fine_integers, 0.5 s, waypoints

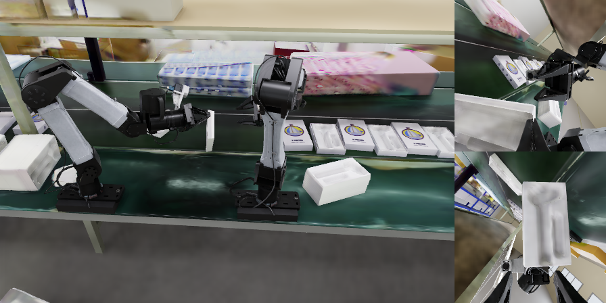R 222 -187 184, 16 91 -39, -77 -13 -63, 47. L 192 -76 197, 49 -86 -12, -57 -42 70, 2. Camera -703 -198 710, 80 5 -59, 6 -100 0
22203,-18684,18446,-17456,9562,4188,4656,19235,-7622,19715,17739,-2394,9542,208

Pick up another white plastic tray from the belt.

22036,-18486,18769,-17242,9619,4384,4735,17542,-8737,23793,15467,-2070,8713,0
